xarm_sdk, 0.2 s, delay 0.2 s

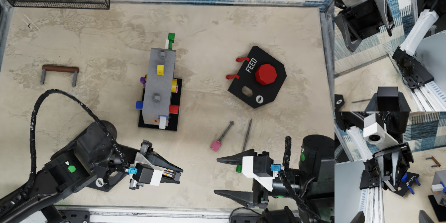R 110 -128 335, 10 97 -22, 99 -13 -10, 63. L 115 -31 291, -23 -96 -15, -93 27 -26, 19. Camera 33 -11 1002, 30 0 -95, 3 -100 1
right.set_servo_cartesian([109.5, -127.8, 335.1, -154.4, -75.9, 57.8])
right.set_gripper_position(565)
left.set_servo_cartesian([114.9, -30.7, 291.3, -120.1, -72.3, -164.8])
left.set_gripper_position(167)

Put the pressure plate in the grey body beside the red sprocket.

right.set_servo_cartesian([80.2, -109.0, 322.3, -121.3, -57.5, 30.5])
right.set_gripper_position(578)
left.set_servo_cartesian([89.5, -12.1, 276.6, -102.7, -50.9, -181.7])
left.set_gripper_position(0)
